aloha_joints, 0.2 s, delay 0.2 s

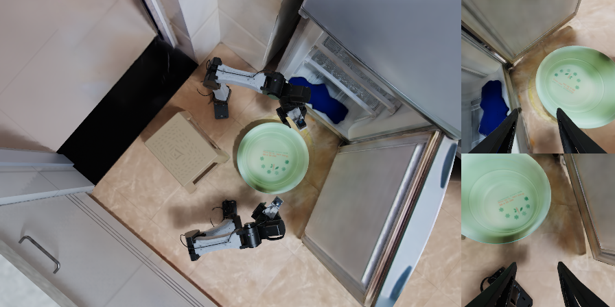R joints 8 49 62 -74 -15 -38, 179 -238 221, 42 33 -85, 74 -66 11, 62. L joints -21 82 90 -61 23 41, 310 124 288, 39 -56 -73, -90 -40 -17, 60. Camera 15 -44 1529, 1 5 -100, 100 -9 1
[-0.358, 1.423, 1.564, -1.059, 0.397, 0.718, 0.63, 0.146, 0.859, 1.086, -1.299, -0.265, -0.659, 0.65]

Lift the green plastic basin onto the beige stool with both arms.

[-0.473, 1.667, 1.768, -1.063, 0.415, 0.812, 0.63, 0.450, 0.800, 0.954, -1.155, -0.255, -0.674, 0.64]
